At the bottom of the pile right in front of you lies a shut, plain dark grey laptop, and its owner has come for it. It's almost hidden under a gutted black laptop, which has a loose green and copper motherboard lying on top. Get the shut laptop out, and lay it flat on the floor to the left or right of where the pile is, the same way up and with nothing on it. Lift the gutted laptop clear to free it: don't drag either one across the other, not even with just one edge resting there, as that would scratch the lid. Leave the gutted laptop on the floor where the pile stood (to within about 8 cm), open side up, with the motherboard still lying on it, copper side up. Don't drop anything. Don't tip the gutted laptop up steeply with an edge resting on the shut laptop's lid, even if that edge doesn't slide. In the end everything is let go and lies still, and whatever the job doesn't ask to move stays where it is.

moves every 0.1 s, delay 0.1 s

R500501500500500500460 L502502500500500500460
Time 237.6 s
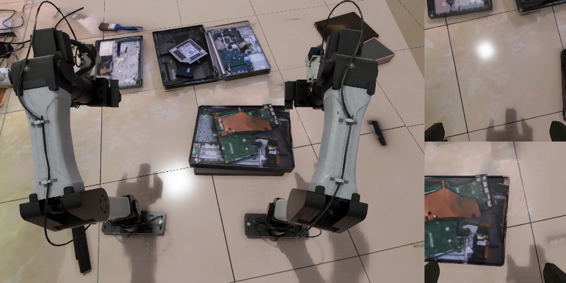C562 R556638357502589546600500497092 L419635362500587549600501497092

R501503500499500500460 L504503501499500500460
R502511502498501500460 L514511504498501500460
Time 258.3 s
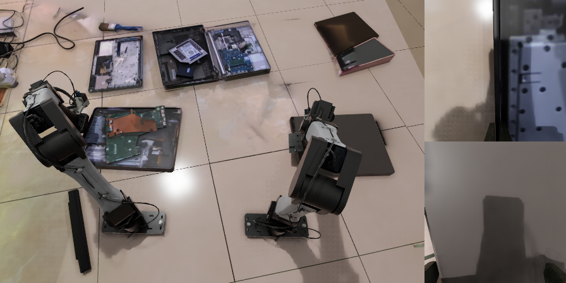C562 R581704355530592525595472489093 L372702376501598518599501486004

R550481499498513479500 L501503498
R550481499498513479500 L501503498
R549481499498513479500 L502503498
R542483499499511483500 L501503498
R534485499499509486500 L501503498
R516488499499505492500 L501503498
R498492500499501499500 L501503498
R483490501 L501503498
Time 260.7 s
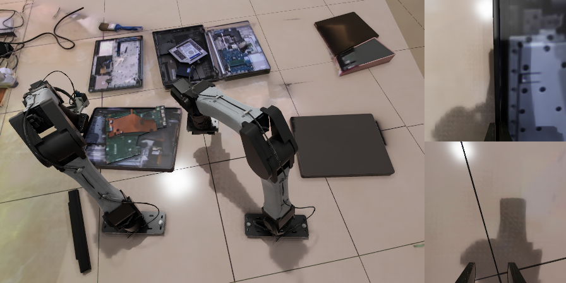C562 R480691365507598517600495493029 L372702376502598518599501486004

R432515503498505505500 L501503498
R454514502498505503500 L501503498
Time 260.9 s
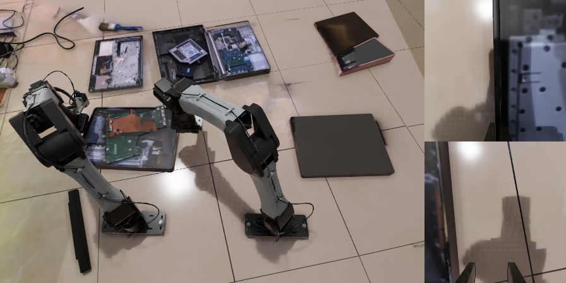C562 R469692366504599516600497492029 L372702376502598518599501486004

R468513502499504502500 L501503498
R482511501499503501500 L501503498
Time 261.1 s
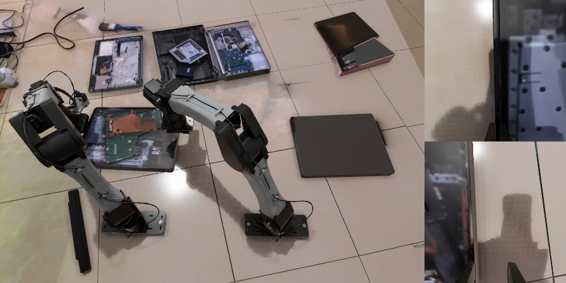C562 R464693367503599516600498490029 L372702376502598518599501486004

R487509501 L501503498
R489509500 L501503498
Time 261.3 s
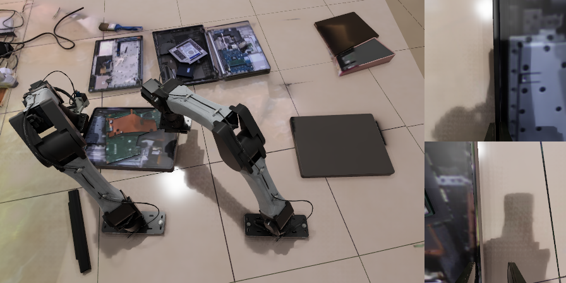C562 R464693367503599516599499489029 L372702376502598518599501486004

R489510500 L501503498
R489511500 L501503498
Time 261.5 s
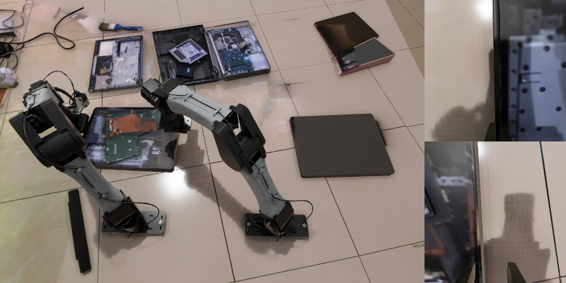C562 R464693367503599516599499489029 L372702376502598518599501486004

R489511499 L501503498
R492509499 L501503498
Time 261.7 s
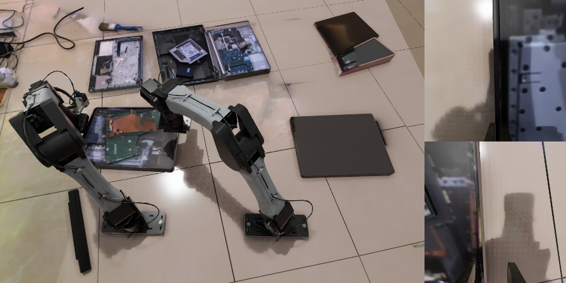C562 R463694367503599516599499489029 L372702376502598518599501486004

R495504499 L501503498
R497500501 L501503498
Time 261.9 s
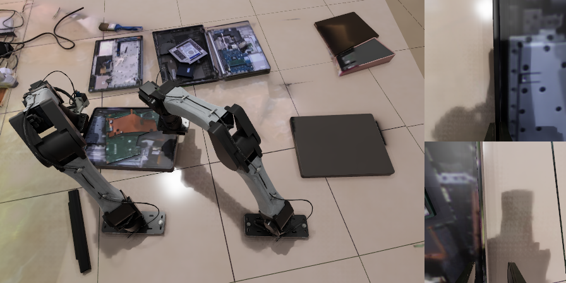C562 R462696367504599515599498489029 L372702376502598518599501486004

L501503498
L501503498
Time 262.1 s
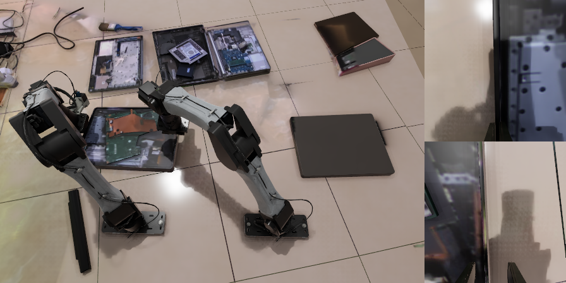C562 R461695367503599515599499489029 L372702376502598518599501486004

L501503498
L501503498
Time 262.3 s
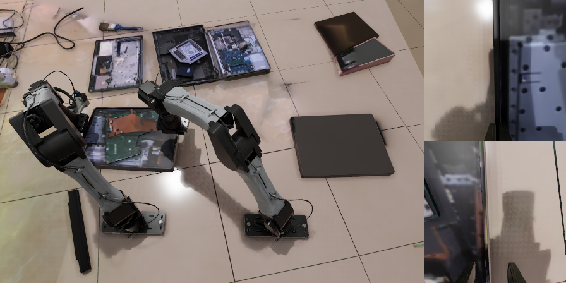C562 R461696367503599515599498489029 L372702376502598518599501486004

L501503498
L501503498
R499504500 L501503498
R497507500501499499500 L501503498
R496517500 L501503498
R495525501 L501503498
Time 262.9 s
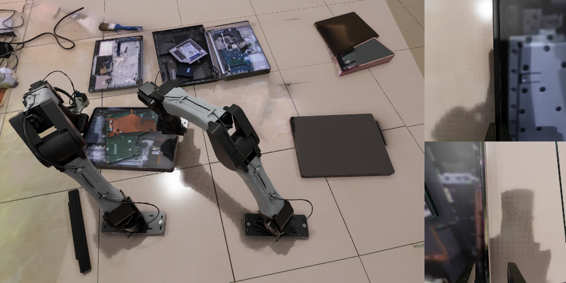C562 R460697367502599515599499489029 L372702376502598518599501486004

R500526500 L501503498
R507526497499499496500 L501503498
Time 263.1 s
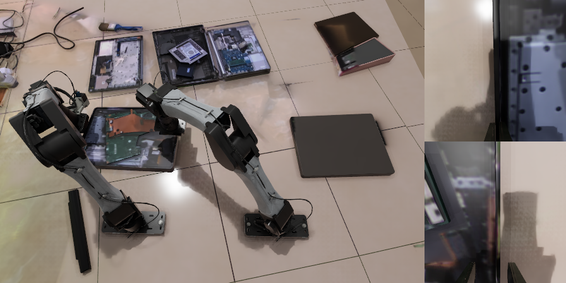C562 R458699368501599517599501490029 L372702376502598518599501486004

R508521497499500496500 L501503498
R508516497499500497500 L501503498
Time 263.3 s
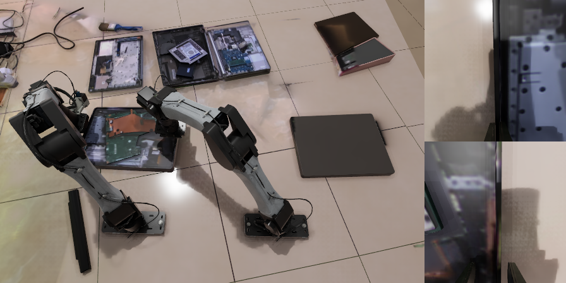C562 R458703368502599516599500490029 L372702376502598518599501486004

R508512498 L501503498
R508510498500500497500 L501503498
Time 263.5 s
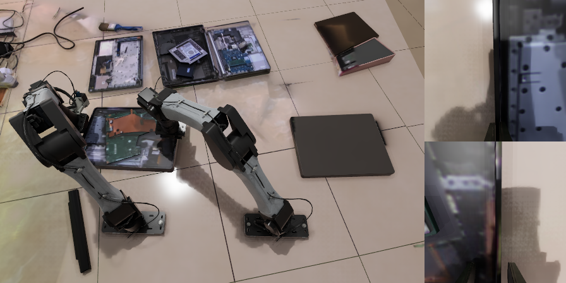C562 R458704368502599516599500490029 L372702376502598518599501486004

R507508498 L501503498
R507508498500500497500 L501503498
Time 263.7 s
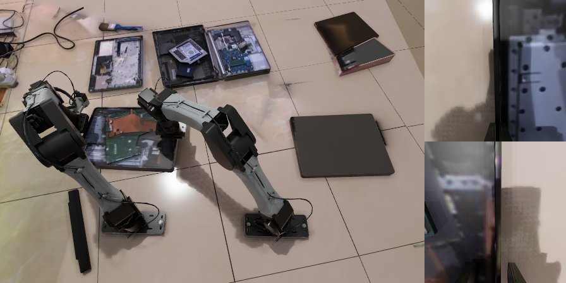C562 R458704368502599516599500490029 L372702376502598518599501486004

R507508498500500497500 L501503498
R507508498500500497500 L501503498
R508508498500500497500 L501503498
R508508498 L501503498
R508507498499500497480 L501503498
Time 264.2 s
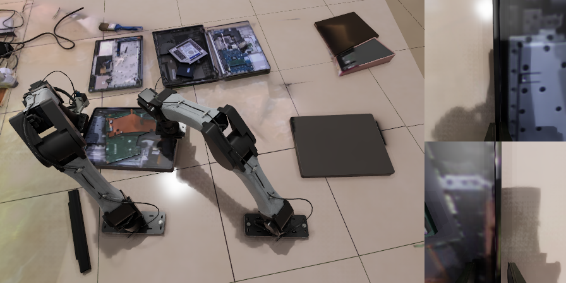C562 R458704368502599516599500490029 L372702376502598518599501486004

R507507498499500497480 L501503498
R509506498499500496487 L501503498
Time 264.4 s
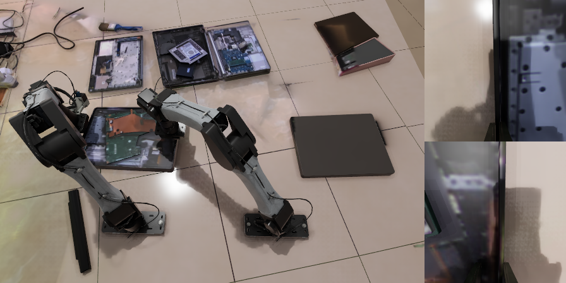C562 R458704368502599517600500490014 L372702376502598518599501486004

R507505498499500498492 L501503498
R505505499499500498489 L501503499
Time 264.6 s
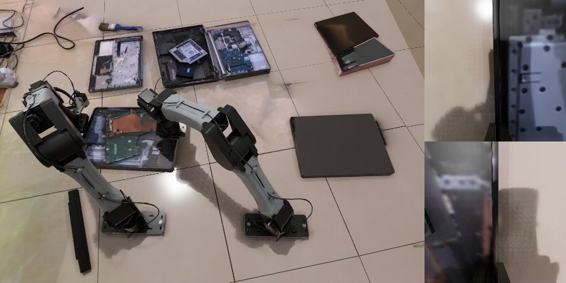C562 R459704367503598517599499490008 L372702376502598518599501486004

R503505499498500499493 L500503500
R502502499 L500500500
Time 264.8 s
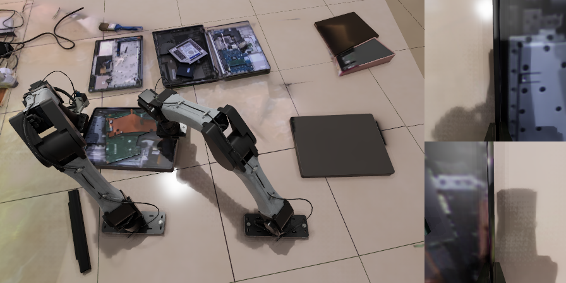C562 R459704367504598517599498490005 L372702376502598518599501486004

R502498499 L500497500
R501488500 L500486500
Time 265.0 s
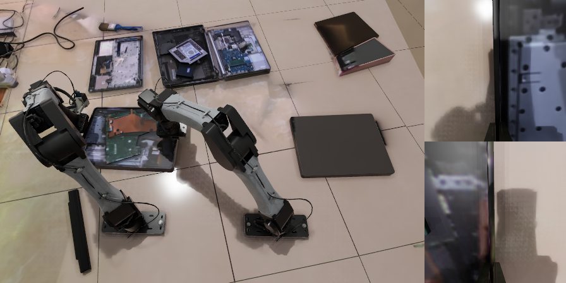C562 R459704367504598517599498490005 L372702376502598518599501486004

R500478501 L500476500
R500475501 L499473500
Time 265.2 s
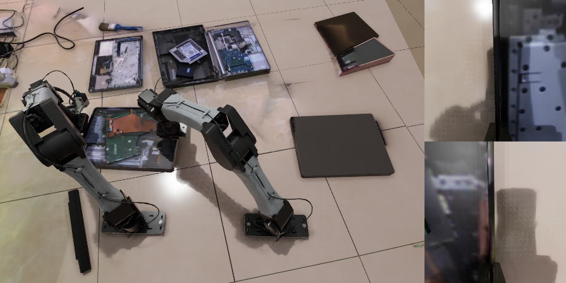C562 R460704366505599515599496490005 L372702375504599515599498486005

R497472505502500503495 L497471503502499504496
R493473510505500504495 L493471509505498506496
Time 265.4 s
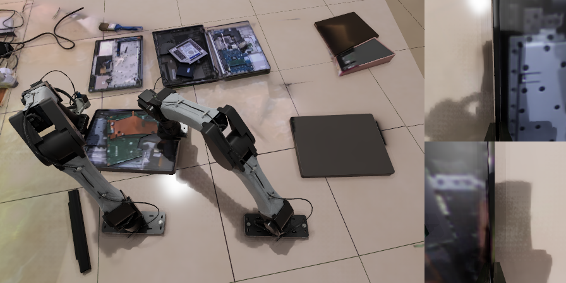C562 R461703364508599511599494490005 L374702374507599511599495485004

R492474512505500505495 L491472510506498506496
R491474513506500505495 L491472511506498506496
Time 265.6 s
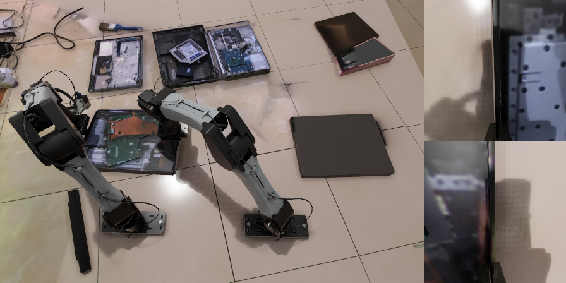C562 R461703364508599511599493490005 L374702373507599511599495485004

R491475513506500505495 L491472511506498507496
R491475513506500506495 L491472511506498507496
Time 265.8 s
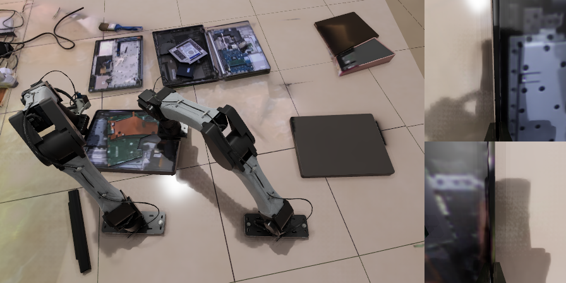C562 R461703364508599511599493490005 L374702373507599511599495485004

R491475513506500506495 L491472511506498507496
R492477512506500505495 L491473511506498507496
